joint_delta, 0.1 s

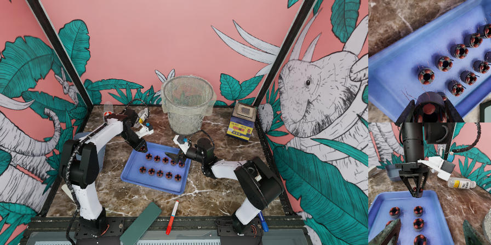R joints 34 95 37 47 -31 -10, 319 6 166, 42 89 -17, 91 -42 6, 80. L joints -18 109 86 -63 22 28, 345 155 98, -3 -38 -92, -67 -68 31, 35. Camera -125 -23 900, 63 -4 -77, -1 -100 4

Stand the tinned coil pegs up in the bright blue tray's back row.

R500500500500500500501 L492468405615396591487
